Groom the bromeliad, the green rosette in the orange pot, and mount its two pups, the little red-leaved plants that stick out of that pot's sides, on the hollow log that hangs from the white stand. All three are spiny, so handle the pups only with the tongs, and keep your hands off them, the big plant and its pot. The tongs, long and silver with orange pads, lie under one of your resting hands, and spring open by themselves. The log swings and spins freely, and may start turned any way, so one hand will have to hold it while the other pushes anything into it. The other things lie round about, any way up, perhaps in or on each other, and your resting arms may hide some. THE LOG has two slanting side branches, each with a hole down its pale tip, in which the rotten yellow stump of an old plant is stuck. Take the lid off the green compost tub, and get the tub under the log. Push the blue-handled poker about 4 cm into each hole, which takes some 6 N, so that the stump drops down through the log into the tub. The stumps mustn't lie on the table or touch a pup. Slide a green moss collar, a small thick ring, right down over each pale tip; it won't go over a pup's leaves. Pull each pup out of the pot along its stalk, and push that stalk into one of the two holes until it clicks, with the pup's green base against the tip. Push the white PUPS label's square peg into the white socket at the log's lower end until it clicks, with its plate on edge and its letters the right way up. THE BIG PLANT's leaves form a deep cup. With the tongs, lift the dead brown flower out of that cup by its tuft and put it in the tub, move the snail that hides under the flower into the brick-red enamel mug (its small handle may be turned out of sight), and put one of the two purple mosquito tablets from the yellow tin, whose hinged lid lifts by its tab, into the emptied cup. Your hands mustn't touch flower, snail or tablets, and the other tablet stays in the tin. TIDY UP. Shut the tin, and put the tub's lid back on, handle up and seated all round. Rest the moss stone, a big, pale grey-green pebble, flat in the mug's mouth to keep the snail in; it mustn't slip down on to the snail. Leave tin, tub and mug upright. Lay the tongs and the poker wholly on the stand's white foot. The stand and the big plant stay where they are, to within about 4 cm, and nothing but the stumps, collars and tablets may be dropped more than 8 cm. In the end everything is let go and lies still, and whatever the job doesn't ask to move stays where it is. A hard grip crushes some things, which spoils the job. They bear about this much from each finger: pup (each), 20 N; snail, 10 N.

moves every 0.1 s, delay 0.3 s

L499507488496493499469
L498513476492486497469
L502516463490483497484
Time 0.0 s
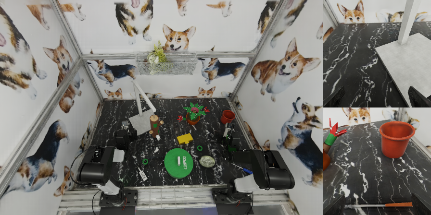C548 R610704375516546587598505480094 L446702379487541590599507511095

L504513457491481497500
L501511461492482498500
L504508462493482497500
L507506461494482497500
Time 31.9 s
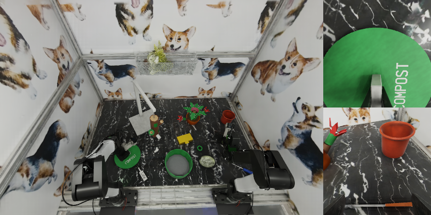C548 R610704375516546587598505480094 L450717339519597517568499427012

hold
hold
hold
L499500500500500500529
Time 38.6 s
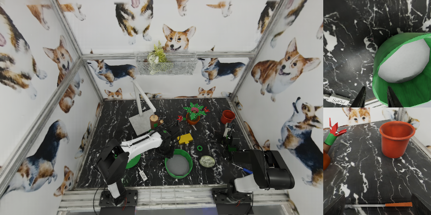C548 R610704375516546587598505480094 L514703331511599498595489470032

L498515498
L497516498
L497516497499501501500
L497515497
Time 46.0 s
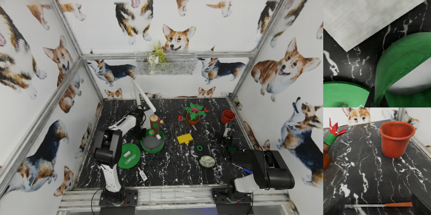C548 R610704375516546587598505480094 L471712363509600499599491497006

hold
hold
L501500500500500500540
L501500500500501500540
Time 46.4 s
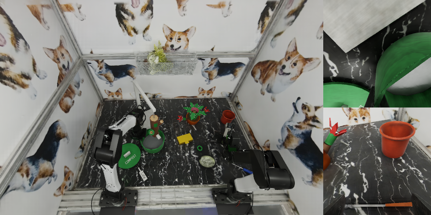C548 R610704375516546587598505480094 L471712363510600499599490496006

L500499500500500501540
L497499499500500502540
L497499499500500502539
L496499498500500502520
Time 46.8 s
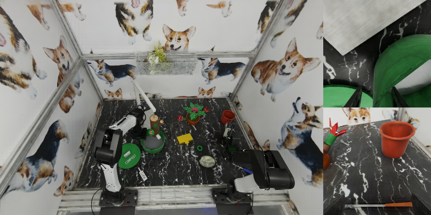C548 R610704375516546587598505480094 L472712364512599500599488496047

L497499498
L497499498
L498499498
L498499498
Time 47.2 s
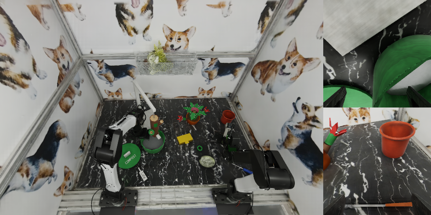C548 R610704375516546587598505480094 L472712364512599500599488496090

L499499498
hold
L497487495498500501500
L496475491497500501500
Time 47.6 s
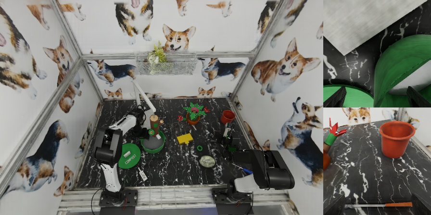C548 R610704375516546587598505480094 L472712364511599500599489496090

L494468495499501500500
L493465500502503499500
L486471503504503498500
L480479504505502497500
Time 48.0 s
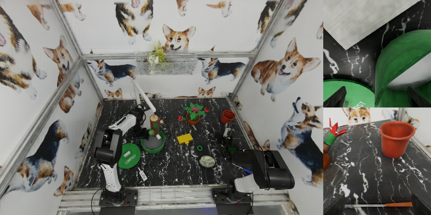C548 R610704375516546587598505480094 L471709363510599497599490496090

L484486502505502497500
L491489502506503496500
L502492503508506494500
L508494505510508492500
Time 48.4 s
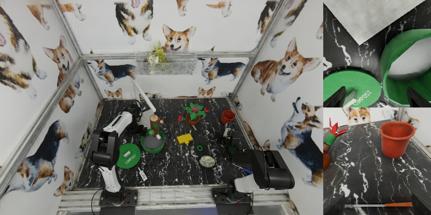C548 R610704375516546587598505480094 L467702364510599500599490494090

L512493507514511488500
L513491508517513486500
L514489508519515484500
L515487509521516484500
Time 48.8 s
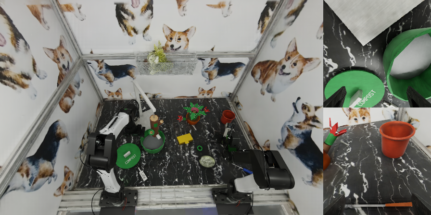C548 R610704375516546587598505480094 L466700364514599505598487489090

L516487510521516483500
L517487509522517483500
L517486509522517483500
L517485509523517483500
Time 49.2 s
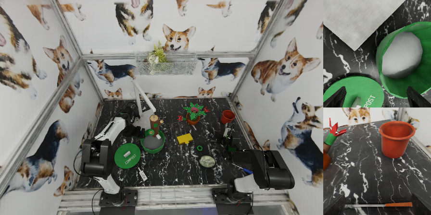C548 R610704375516546587598505480094 L468698363527595516594478474090

L517484509523517482500
L517483509524518482500
L517483508524518482500
L518482507524518482500
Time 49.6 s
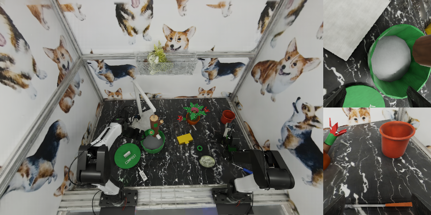C548 R610704375516546587598505480094 L470697363542587526586471458090

L518481506524518482500
L517481505525518482500
L516481504525518482500
L516480503525518482500
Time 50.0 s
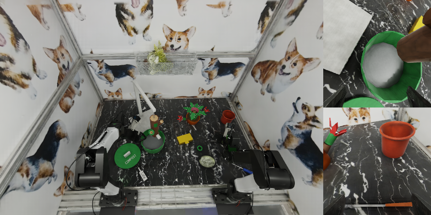C548 R610704375516546587598505480094 L473696363558575532574467442090

L516479503525518482500
L515481502525518482500
L514485501523518482500
L513487499522518482500
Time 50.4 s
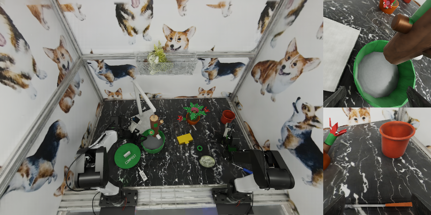C548 R610704375516546587598505480094 L476693364572560535561470427090

L513487498522518482500
L513486496522518482500
L512486496523518482500
L511486495522518482500
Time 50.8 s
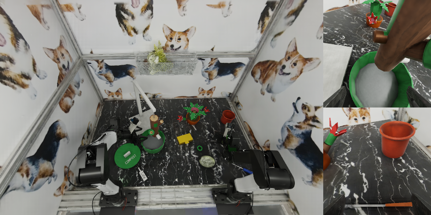C548 R610704375516546587598505480094 L479691364584543533546477414090

L510488494520517482500
L509489495518515482500
L507488499516512485500
L506488502514510487500
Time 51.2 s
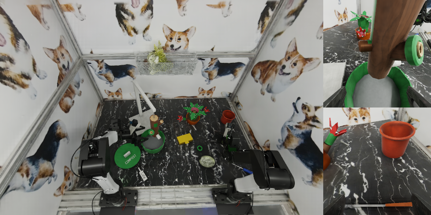C548 R610704375516546587598505480094 L482690363593526526530487405090

L504487503511508490500
L503489501508506492500
L502491498504504493500
L502493496502503494500
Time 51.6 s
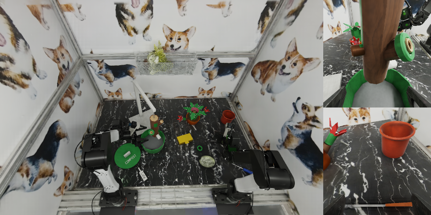C548 R610704375516546587598505480094 L483689364597514519520496402090

L502494497501503494500
L502495497501503494500
L502496498500502495500
L501497499500502497500
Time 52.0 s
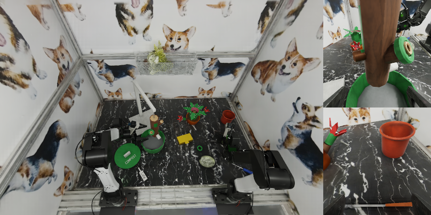C548 R610704375516546587598505480094 L483688364598512518518500402090

L501498499
hold
hold
hold
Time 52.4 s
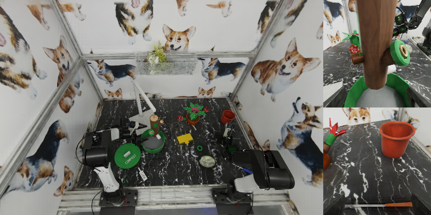C548 R610704375516546587598505480094 L484687364598507516516500401090

hold
hold
hold
L503498506501499501485
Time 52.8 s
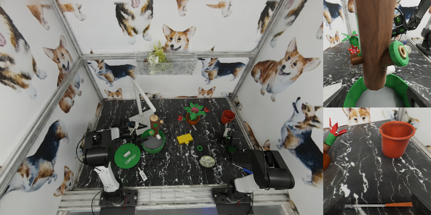C548 R610704375516546587598505480094 L484687363599507515515500401090

L506495511503498501485
L510495510503498501492
L511493508503498501500
L512490509504497502500
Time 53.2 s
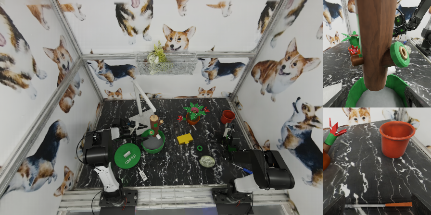C548 R610704375516546587598505480094 L484687364599506515515499401080

L512490510504496502500
L513494507503496502500
L513496506502496502500
L511498505501496502500
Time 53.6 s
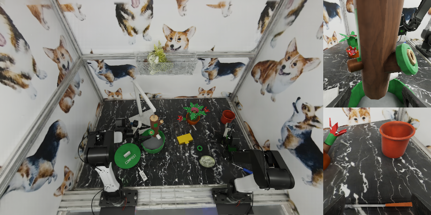C548 R610704375516546587598505480094 L489687365599506513513498401076

L507500504501496501500
L505502504500496501500
L505504504500496501500
L506505504500496501500
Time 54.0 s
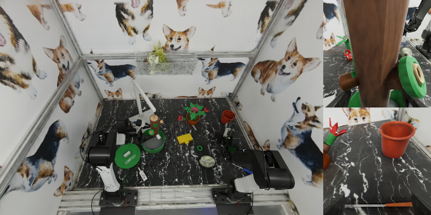C548 R610704375516546587598505480094 L494686365599506512512500401076

L507505503500496502500
L506505503499496502500
L503504503500495501500
L500503504500495501500
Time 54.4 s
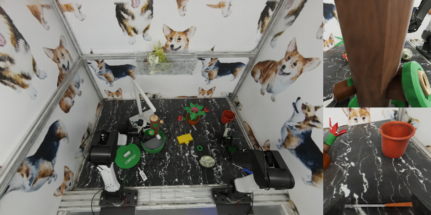C548 R610704375516546587598505480094 L496686365599506511511499401076

L498503504500495501500
L498502504500495501500
L498503504501495501500
L498503504501496501500
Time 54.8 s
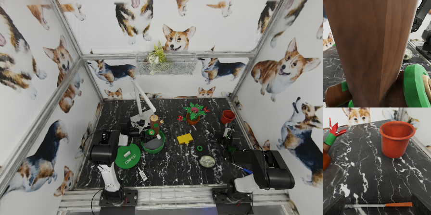C548 R610704375516546587598505480094 L497687365599506511511499401076

L499502503501496501500
L499501503
hold
hold
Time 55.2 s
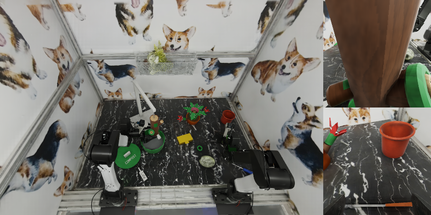C548 R610704375516546587598505480094 L497687365599506513513499401076

hold
hold
hold
R498507493494495498492 L500500499500501500492
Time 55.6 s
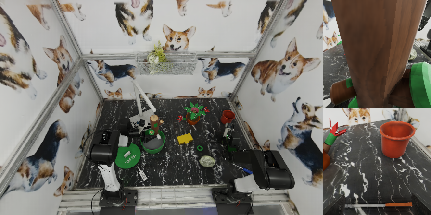C548 R610704375516546587598505480094 L497687366599507516516499401076

R496514486488490497492 L500500499500501500492
R497515478484486495484 L500500499499501500484
R500512474483485495484 L500500499499501500484
R502509472483484494484 L500499499500501500484
R502508471482483494484 L500498499501501500484
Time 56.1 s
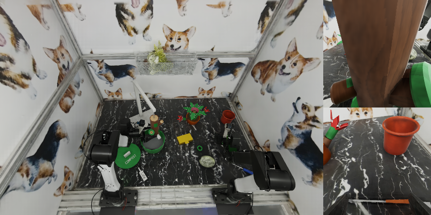C548 R610706373513551585599502484084 L497687366598507516516499401065

R503506472482483493484 L500498500501501500484
R503505472483482493484 L500498500501501500492
R503505471482482494486 L500498500501501500492
R503506469482482494491 L500498500502500500492
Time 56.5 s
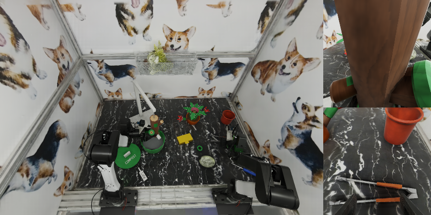C548 R613707366507561579600494496059 L497688366599507515516498401051

R503504470482482494500 L500498500
R503503469483482494500 L500498501
R503503469483482494500 L500498501
R503503469483482494500 L500498501
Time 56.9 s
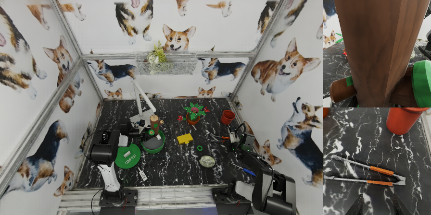C548 R617707359502572570599487510042 L497688366599507514515497401051

R503502469482482494500 L500498501
R504502469482483495500 L500498501
R504502468482483495500 L500498501
R504504466481484495500
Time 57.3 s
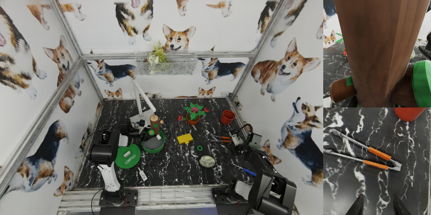C548 R621707352500581558595481526041 L497688366599507514515497401051

R504505465481484495500
R506504466481484495500
R507504466480484495500 L500498499
R507503466480484495500 L500498499
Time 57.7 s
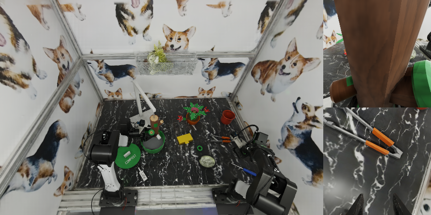C548 R624706345500588547588478542041 L497688366599508515515498401051

R507503465480485495500 L500498499
R507502464480485495500 L500498498
R507502464480485495500 L501498498
R507501465480485494500 L501498498
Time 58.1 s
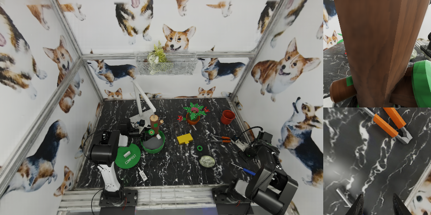C548 R628706338501594533580479556041 L497688366598508516516499401051

R507501465480485495500 L500498499
R508501465480485495500 L500498499
R508500465480487495500
R506500468481488496500
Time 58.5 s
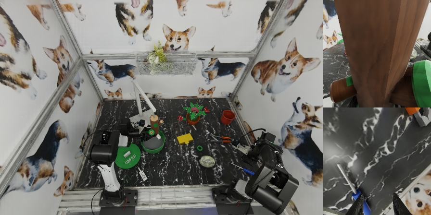C548 R632707331506598519570482569041 L497688366598508516516499401051

R504499473484490498500
R502500475486492499500
R501500477487493500500
R499500478488494500500
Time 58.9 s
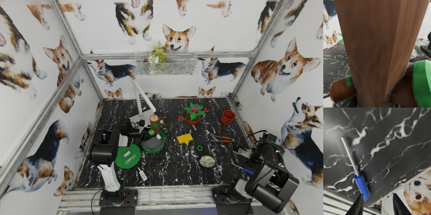C548 R636707324513599506560487579041 L497688366598508516516499401051

R498500479489495501500
R497501479489496501500
R497501479489496501500
R496501480490496502500
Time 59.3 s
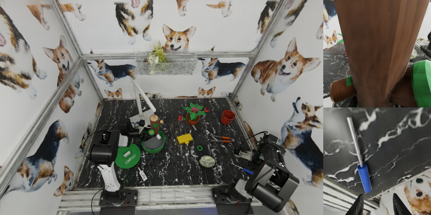C548 R638707321516599500554491584041 L497688366598508516516499401051

R494501482491497503500
R493502483492499503500
R492502485493499504500
R492502486493500504500
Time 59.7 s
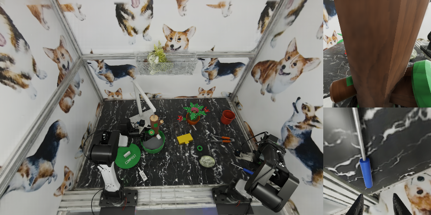C548 R639707319519598497551493586041 L497688366598508516516498401051

R491502486494500504500
R491502486494500504500
R492502488495500504500
R494502491496500503500
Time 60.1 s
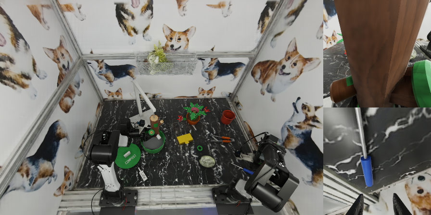C548 R639707318519598495550494586041 L497688366598508516516498401051

R496501494497500502500
R497501497
R498501499
hold
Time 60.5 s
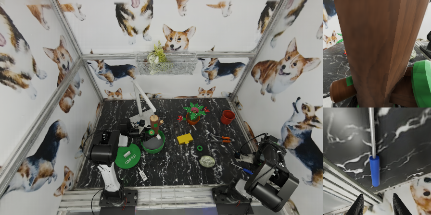C548 R638707316517598491550499586041 L497688366599508515516498401051

hold
hold
R504510503502499498500
R507518506503499497500
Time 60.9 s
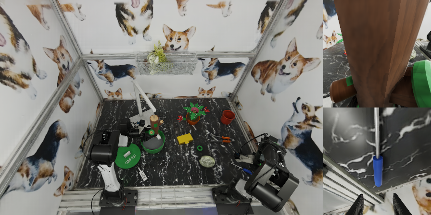C548 R637707315516598490550500586041 L497688366599508515516498401051

R509517508503499496500
R509515508503499496500
R509512507504499496500
R506512504503499498500
R505509504
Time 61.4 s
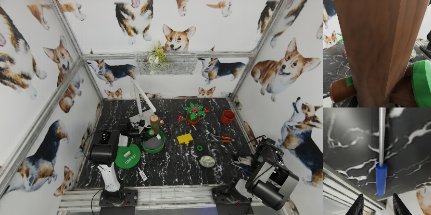C548 R637713314516598489550501587041 L497688366599508515516498401051

R506507505
R505507504502500498500
R504508503
R504509503501500499500
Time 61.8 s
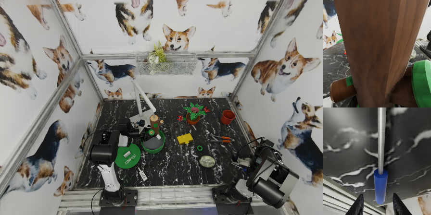C548 R637716314517598490549500587041 L497688366599508515516498401051

R505508503
R505505504
R505501504
R505500504
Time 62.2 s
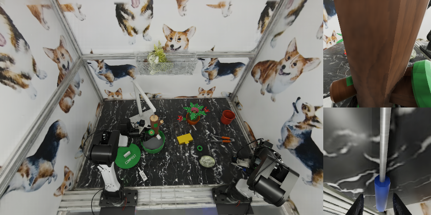C548 R637719314516598489549501587041 L497688366599508515516498401051

R504500504
R504500504
R504500503
R503500502
hold
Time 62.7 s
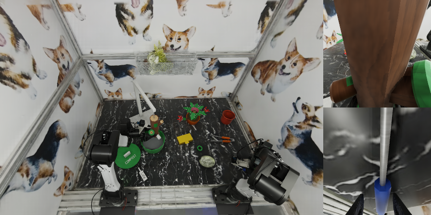C548 R637720314516598489549501587041 L497688366599508515516498401051

hold
hold
R499500499500500501494
R499500499500500501494
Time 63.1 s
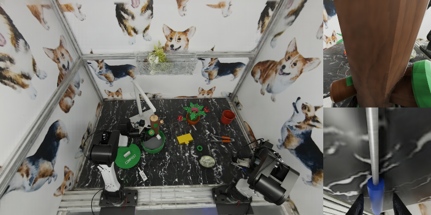C548 R639720315518598491549499587041 L497688366599508515516498401051

R499500500500500501488
R500500501500500500488
R499500501500500500488
R500500501500500500488
R500500501500500500488
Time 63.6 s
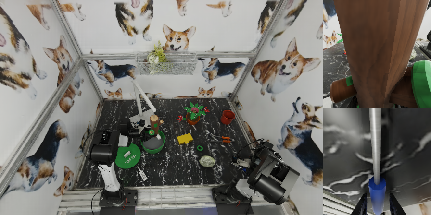C548 R639720314518598491549499587029 L497688366599508515516498401051

R500500501500500500490
R500500501500500500491
R500500501500500500494
R500500500500500500495
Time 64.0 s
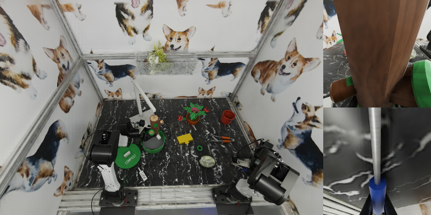C548 R639720314518598491549499587015 L497688366599508515516498401051

R500500500500500500504
hold
hold
hold
